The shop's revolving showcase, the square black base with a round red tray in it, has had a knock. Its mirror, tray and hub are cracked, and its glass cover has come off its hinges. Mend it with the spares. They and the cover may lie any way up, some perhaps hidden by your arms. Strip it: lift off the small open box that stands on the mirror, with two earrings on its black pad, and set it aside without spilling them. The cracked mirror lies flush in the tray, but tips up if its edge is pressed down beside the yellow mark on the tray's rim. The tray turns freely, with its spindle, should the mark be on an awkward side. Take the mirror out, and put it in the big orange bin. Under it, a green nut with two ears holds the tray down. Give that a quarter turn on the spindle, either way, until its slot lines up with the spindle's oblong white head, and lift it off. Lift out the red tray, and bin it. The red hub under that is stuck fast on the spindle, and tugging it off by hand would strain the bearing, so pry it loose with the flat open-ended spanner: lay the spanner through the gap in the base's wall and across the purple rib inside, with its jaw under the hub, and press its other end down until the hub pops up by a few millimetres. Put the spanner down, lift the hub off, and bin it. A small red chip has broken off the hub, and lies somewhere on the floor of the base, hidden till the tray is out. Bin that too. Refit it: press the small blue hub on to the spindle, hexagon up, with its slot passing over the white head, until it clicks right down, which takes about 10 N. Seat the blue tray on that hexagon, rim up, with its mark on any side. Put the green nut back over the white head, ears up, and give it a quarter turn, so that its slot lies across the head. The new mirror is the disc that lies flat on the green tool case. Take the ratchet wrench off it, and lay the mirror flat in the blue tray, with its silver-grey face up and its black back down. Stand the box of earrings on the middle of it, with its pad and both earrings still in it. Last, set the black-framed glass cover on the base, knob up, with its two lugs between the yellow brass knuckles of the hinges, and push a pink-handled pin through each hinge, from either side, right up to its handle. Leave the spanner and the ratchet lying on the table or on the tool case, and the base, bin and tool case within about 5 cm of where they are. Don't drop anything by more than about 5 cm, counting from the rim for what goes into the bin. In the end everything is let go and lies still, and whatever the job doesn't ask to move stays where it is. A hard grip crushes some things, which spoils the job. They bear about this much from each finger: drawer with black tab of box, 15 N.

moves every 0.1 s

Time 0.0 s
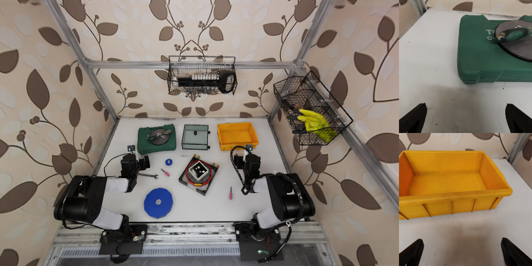C550 R564701383512544589599494490095 L410704380485553583599502516095

R486492495494504504500
R473484489489508507500
R463476487485511510500
R465476485483515511500
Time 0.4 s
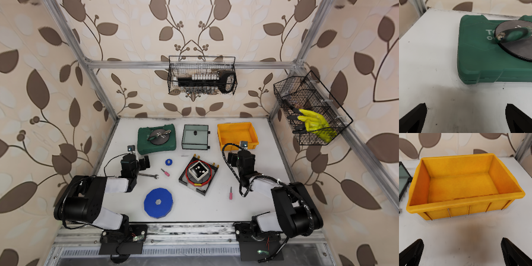C550 R552693382509549586599500489095 L410704380485553583599502516095

R484496482482515507500
R487507475478516506500
R484507472477517506500
R484499479483514505500
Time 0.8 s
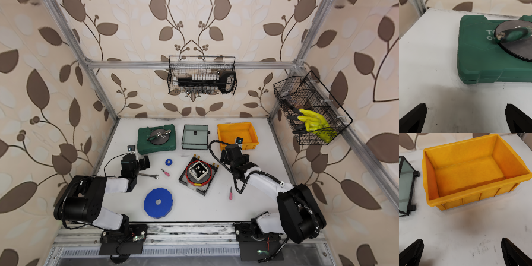C550 R543690378513564576597506478095 L410704380485553583599502516095

R480495481483514506500
R482500477480516506500
R486501480483513504500
R481498478483513505500
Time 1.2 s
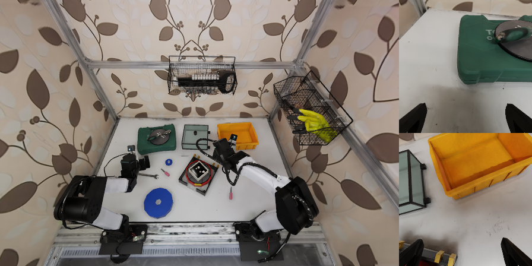C550 R534687375514575564594510468095 L410704380485553583599502516095

R480499475481515505500
R483499480484512503500
R478499478483512505500
R478500474481513506500
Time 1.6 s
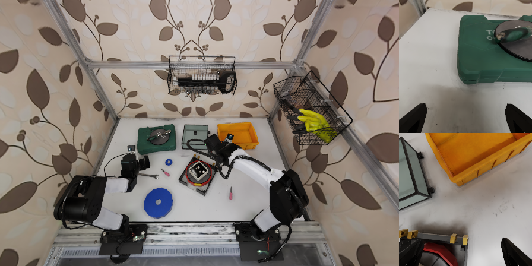C550 R527685371515584552590511457095 L410704380485553583599502516095

R468498473478514508500
R463498472477515509500
R465501469475516509500
R467503467474516508500
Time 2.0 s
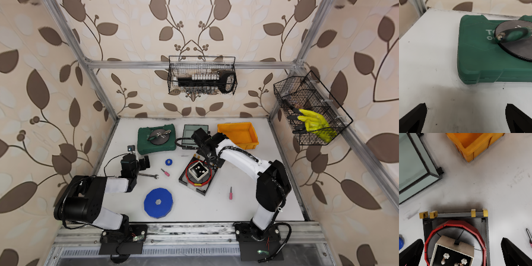C550 R512683368509593535582513445095 L410704380485553583599502516095

R481504471480512504500
R483504471481511503500
R484503473482510503500
R481502477483510503500
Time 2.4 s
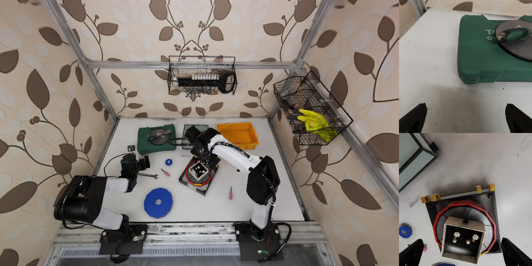C550 R504683363504598521575510435095 L410704380485553583599502516095

R487503480487507502500
R491504480487506500500
R492503481488505500500
R491503484489505500500
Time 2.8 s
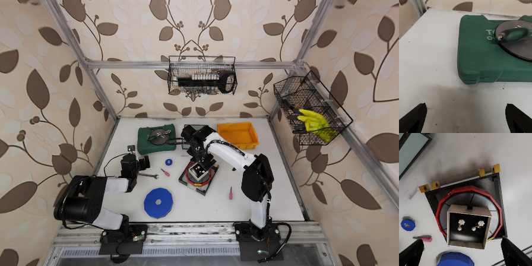C550 R499684361501599512571508430095 L410704380485553583599502516095

R492504485490504499500
R494503485491504499500
R494502486491503499500
R495502486491503499500
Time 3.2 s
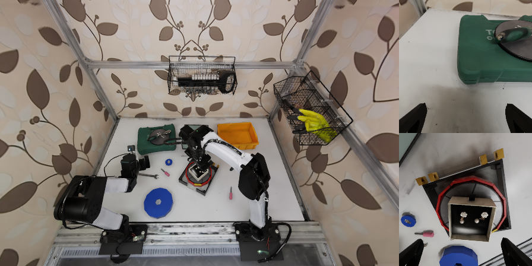C550 R496684359498600507569506428095 L410704380485553583599502516095

R495503487492503499500
R498503488493502498500
R500503488494501497500
R502502490495501496500
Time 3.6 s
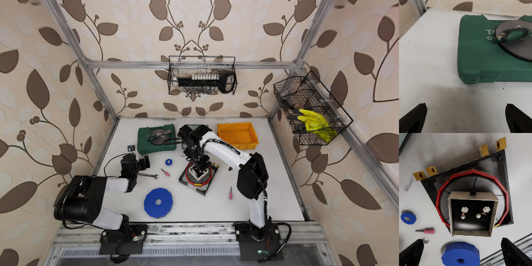C550 R494684358496600504567505426095 L410704380485553583599502516095

R503502491495500496500
R503502491496500496500
R504502491496500496500
R504502492496500496500
